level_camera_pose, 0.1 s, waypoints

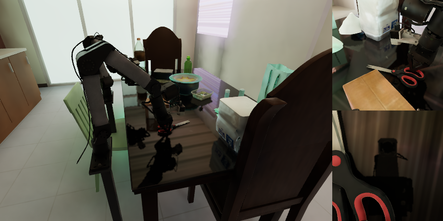R 3 471 694, 27 96 10, 36 0 -93, 27. L -136 309 918, 76 20 -61, -63 1 -78, 51. Camera 501, 0 47 88, 100 0 0
R501618423527596510536500407027 L466577480576520439437501422051

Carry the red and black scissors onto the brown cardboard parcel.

R501620423527596510535500406027 L466577479576520439437501422050
